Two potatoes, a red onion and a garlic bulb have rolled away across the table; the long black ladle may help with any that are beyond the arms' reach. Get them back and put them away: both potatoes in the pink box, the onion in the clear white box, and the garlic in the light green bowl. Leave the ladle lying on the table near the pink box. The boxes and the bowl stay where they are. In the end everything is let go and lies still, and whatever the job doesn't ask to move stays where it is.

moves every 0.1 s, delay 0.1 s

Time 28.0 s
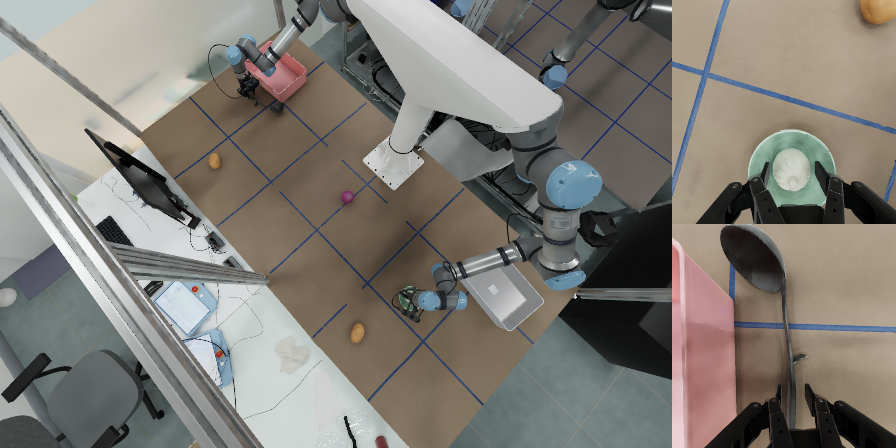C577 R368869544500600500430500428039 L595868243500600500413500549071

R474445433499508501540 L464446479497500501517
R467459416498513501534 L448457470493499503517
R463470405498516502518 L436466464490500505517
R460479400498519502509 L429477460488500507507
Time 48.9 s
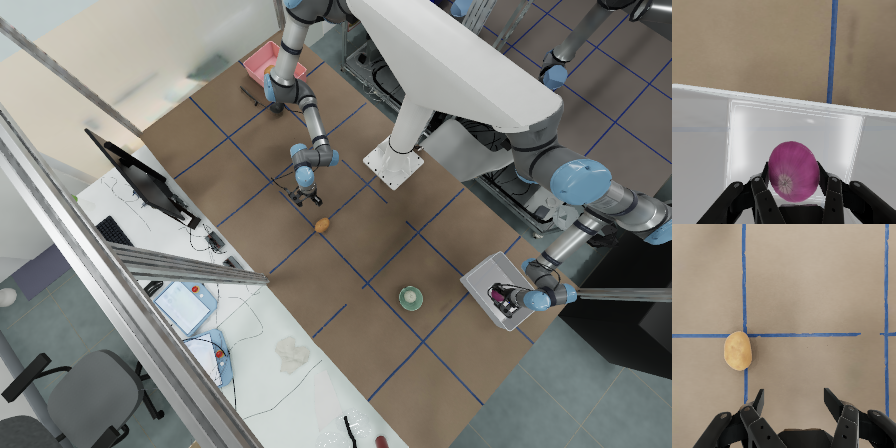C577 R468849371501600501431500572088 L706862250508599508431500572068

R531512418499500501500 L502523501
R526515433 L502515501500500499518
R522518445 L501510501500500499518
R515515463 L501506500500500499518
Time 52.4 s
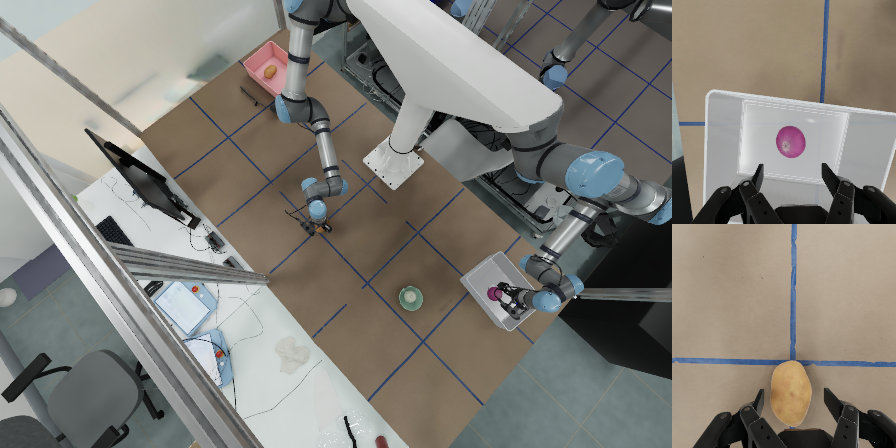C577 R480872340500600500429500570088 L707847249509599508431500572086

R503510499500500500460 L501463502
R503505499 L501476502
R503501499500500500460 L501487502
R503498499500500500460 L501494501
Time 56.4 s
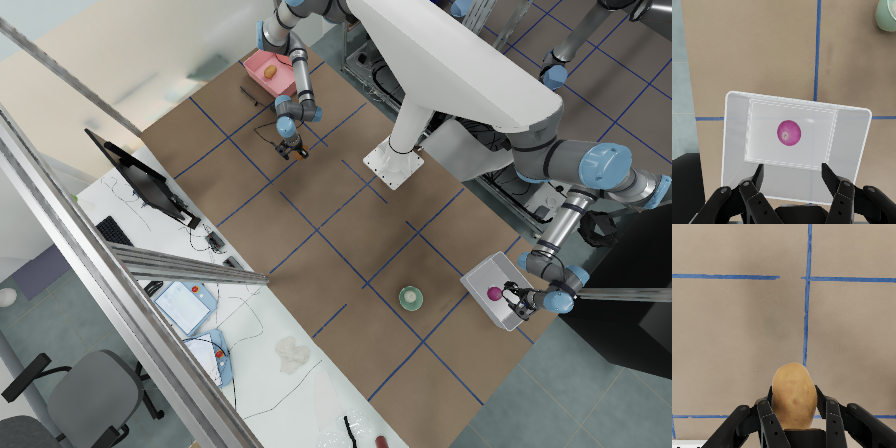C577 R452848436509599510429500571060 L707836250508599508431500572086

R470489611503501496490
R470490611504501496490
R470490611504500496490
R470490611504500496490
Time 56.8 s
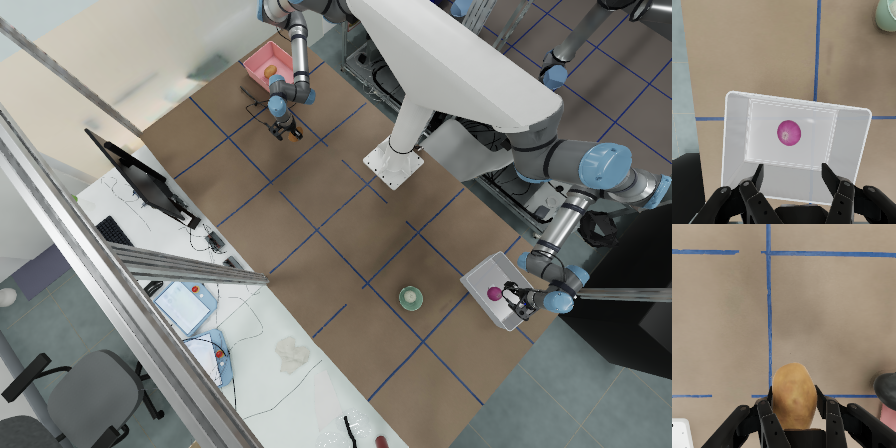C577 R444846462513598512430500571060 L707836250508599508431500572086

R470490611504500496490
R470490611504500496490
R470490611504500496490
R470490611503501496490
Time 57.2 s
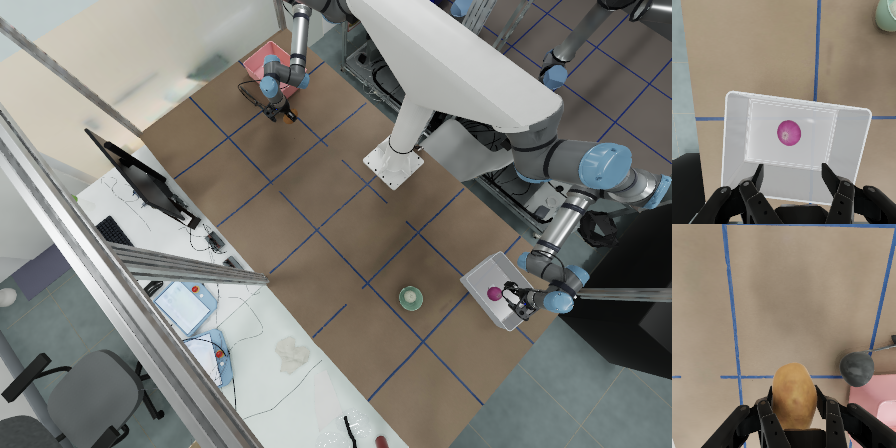C577 R436844489516597516430500571060 L707836250508599508431500572086

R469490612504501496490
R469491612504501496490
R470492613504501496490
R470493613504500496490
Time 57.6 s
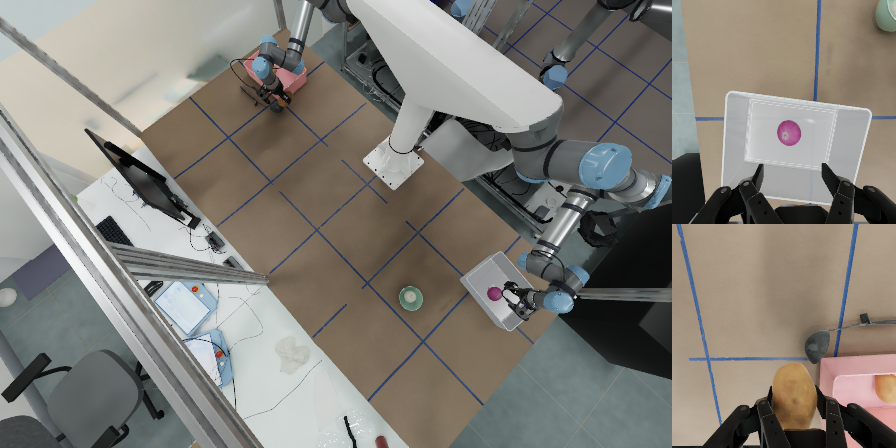C577 R427841519519596519430500572060 L707836250508599508431500572086

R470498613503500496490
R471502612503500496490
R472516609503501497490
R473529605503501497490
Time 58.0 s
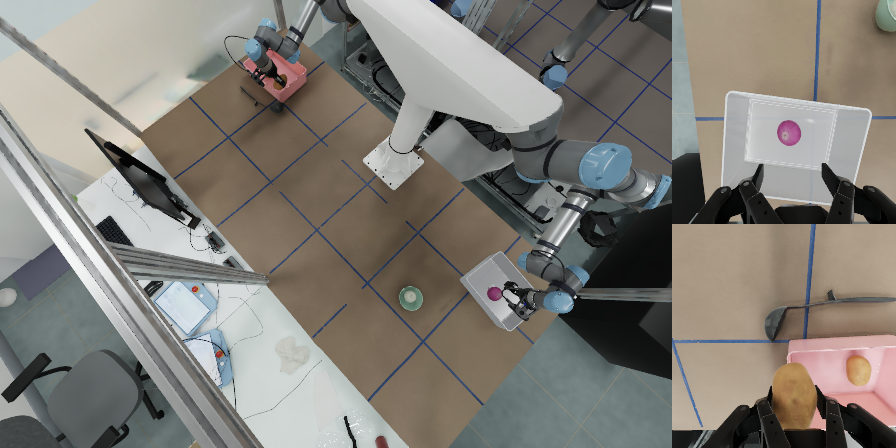C577 R419840545522595522430500572060 L707836250508599508431500572086

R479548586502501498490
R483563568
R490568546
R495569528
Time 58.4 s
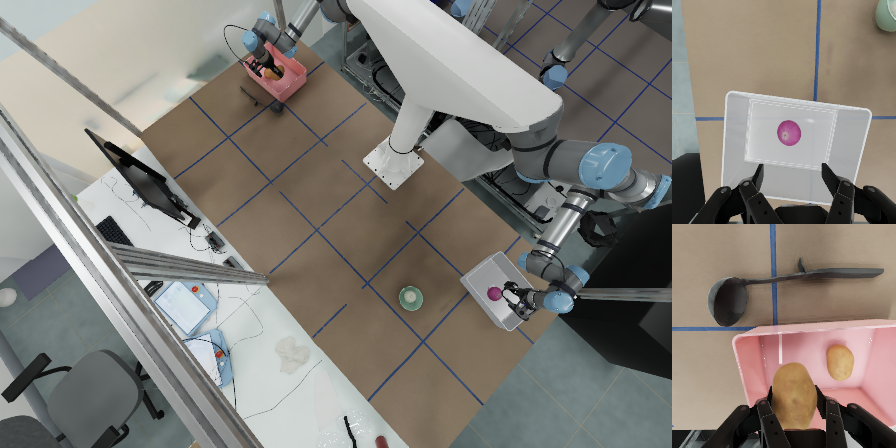C577 R413850567524594523431500572060 L707836250508599508431500572086

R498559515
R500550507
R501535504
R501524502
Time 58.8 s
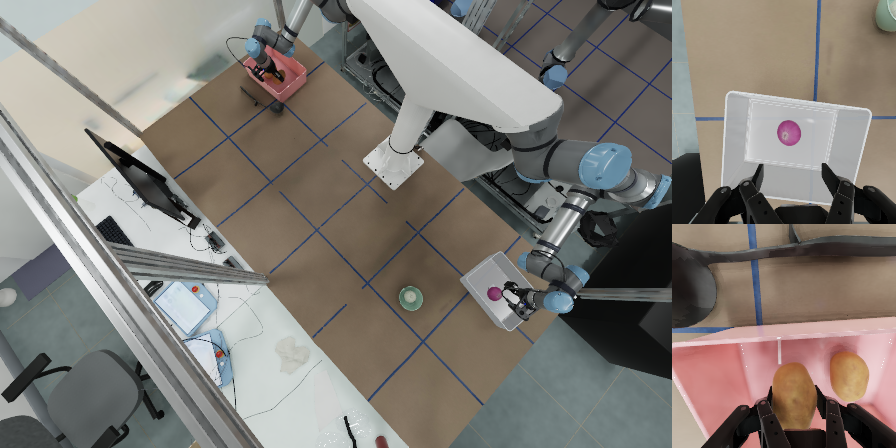C577 R412864572524594523431500572060 L707836250508599508431500572086

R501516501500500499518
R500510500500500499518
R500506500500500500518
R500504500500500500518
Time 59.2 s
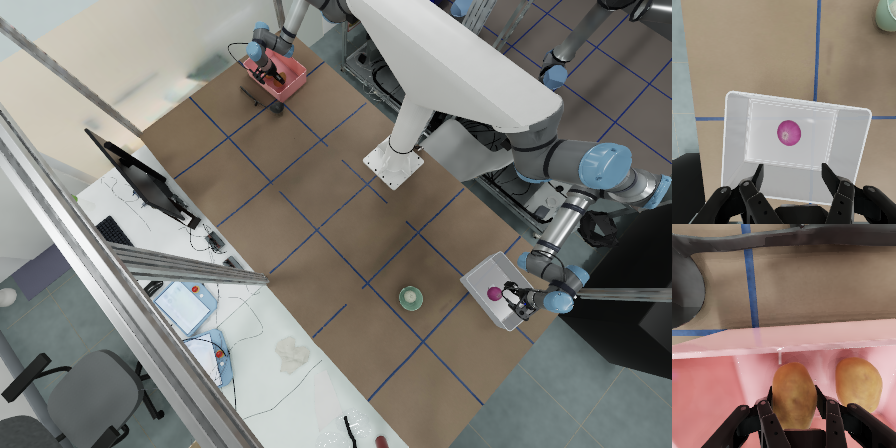C577 R412869572525594523431500572062 L707836250508599508431500572086

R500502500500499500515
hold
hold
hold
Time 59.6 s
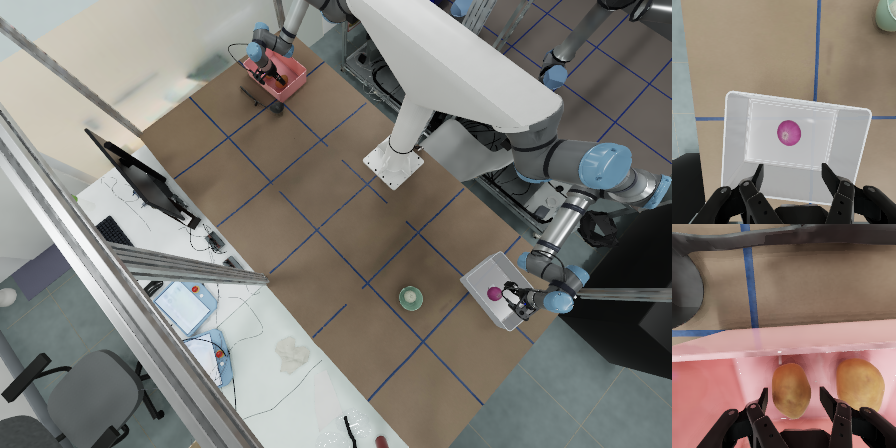C577 R412870572525594523431500572078 L707836250508599508431500572086

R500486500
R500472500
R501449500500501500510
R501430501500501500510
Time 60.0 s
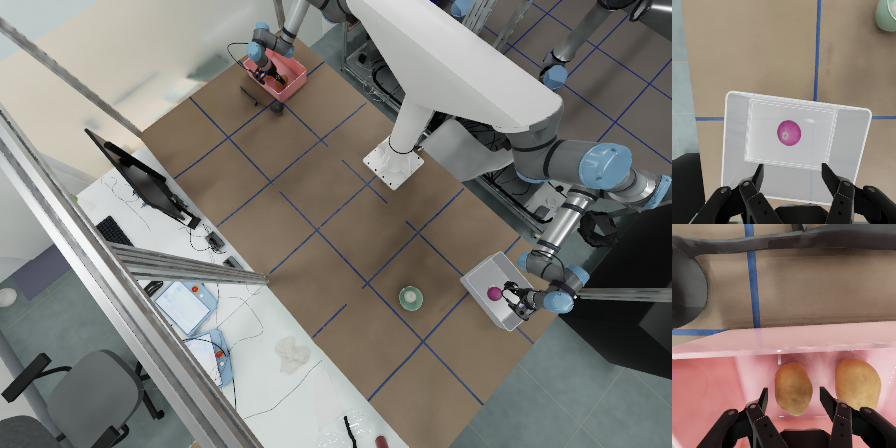C577 R412869572524594524430500571078 L707836250508599508431500572086

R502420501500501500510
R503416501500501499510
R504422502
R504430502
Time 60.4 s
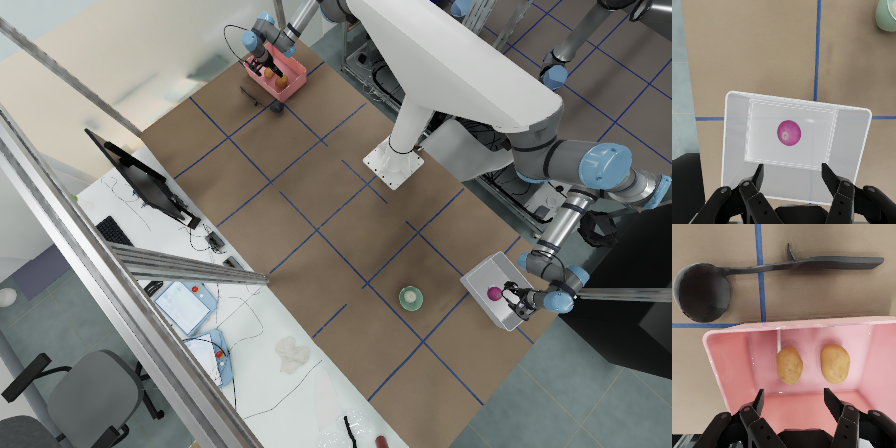C577 R411853571524594524430500572088 L707836250508599508431500572086

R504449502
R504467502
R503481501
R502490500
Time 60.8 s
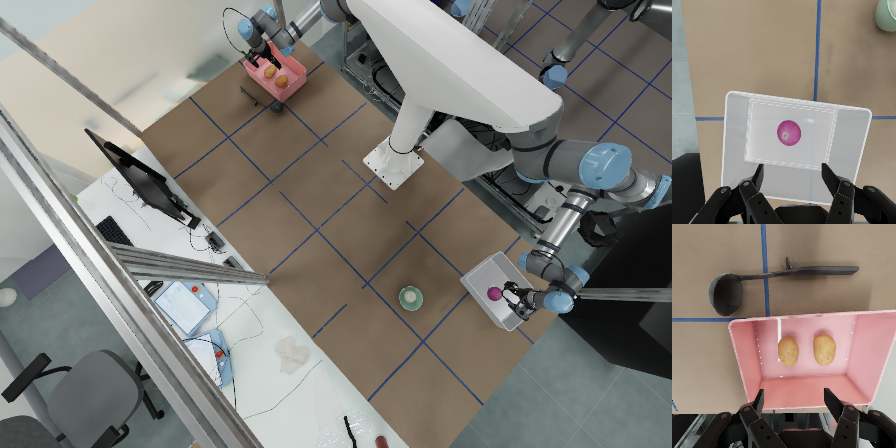C577 R412838572525594524431500572088 L707836250508599508431500572086

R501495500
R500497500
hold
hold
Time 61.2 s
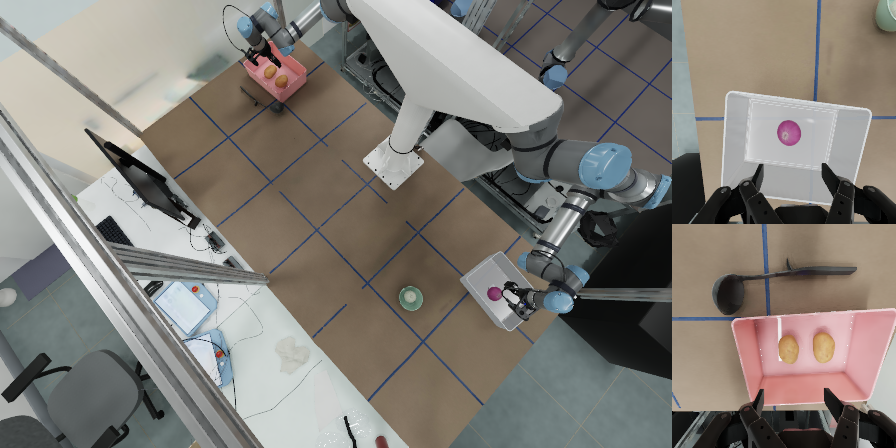C577 R412835572525594524431500572088 L707836250508599508431500572086

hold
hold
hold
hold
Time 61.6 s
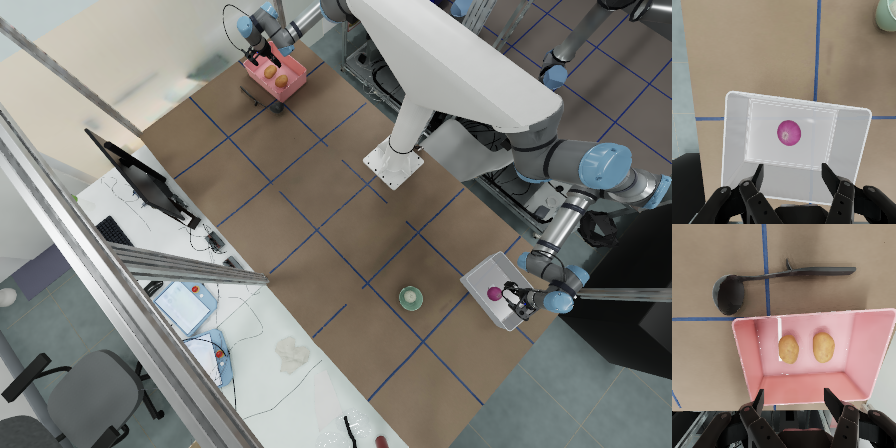C577 R412835572525594523431501572088 L707836250508599508431500572086

hold
hold
hold
hold
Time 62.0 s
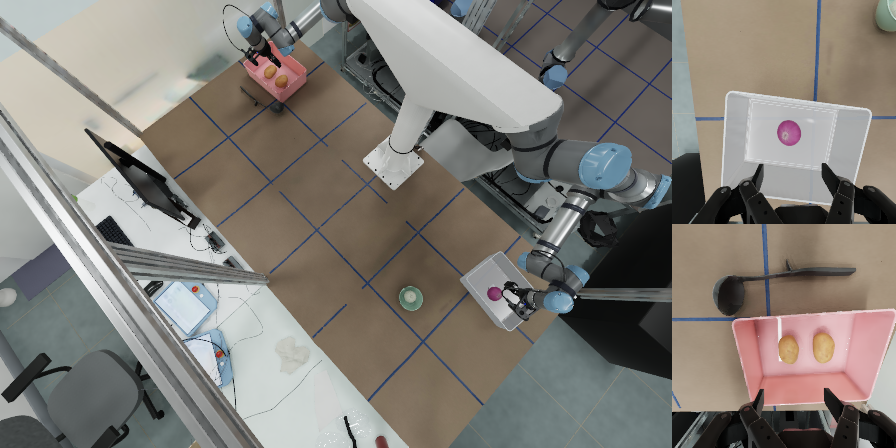C577 R412835572525594523431500572088 L707836250508599508431500572086

hold
hold
hold
hold
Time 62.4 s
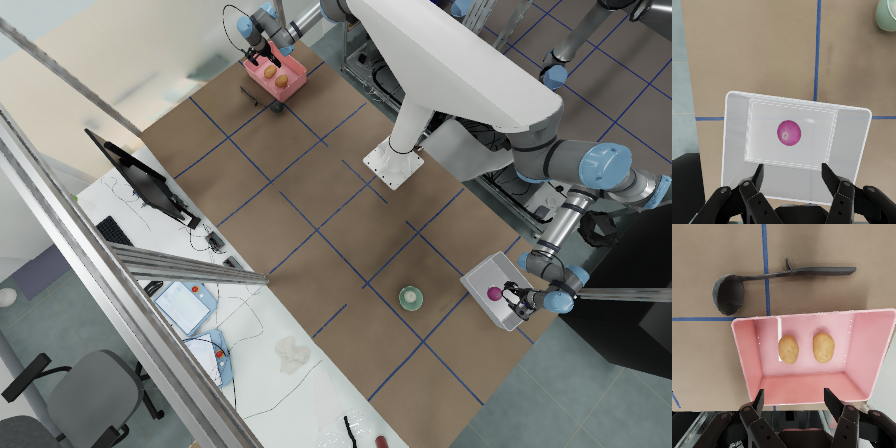C577 R412835572525594524431500572088 L707836250508599508431500572086

hold
hold
hold
hold
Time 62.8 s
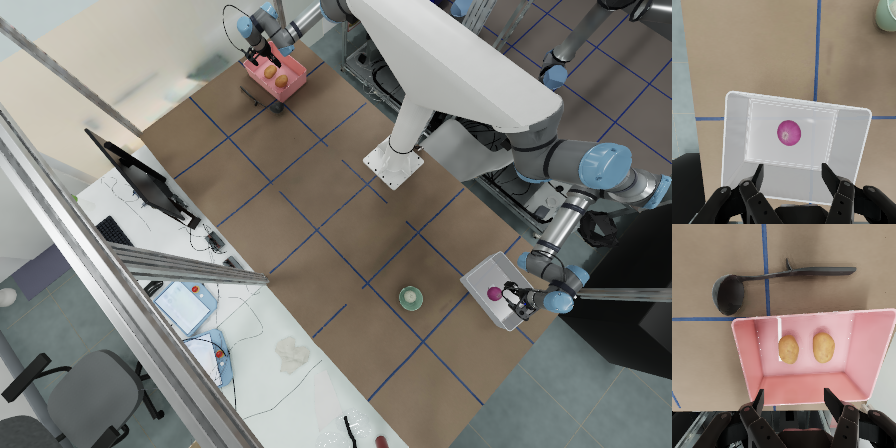C577 R412835572525594524431500572088 L707836250508599508431500572086

done
